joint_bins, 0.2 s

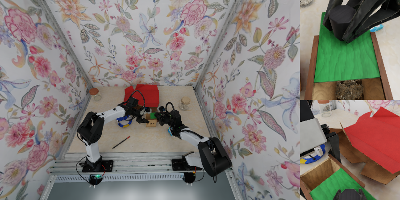R joints 21 74 27 26 -24 -9, 322 -109 146, 65 69 -33, 73 -69 0, 22. L joints -33 110 75 -21 44 46, 319 -42 102, -4 -80 -60, -100 5 0, 68. Camera -121 -50 881, 63 -1 -78, -2 -100 0

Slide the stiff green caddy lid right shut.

135 132 130 132 135 130 28 128 128 128 128 128 128 153
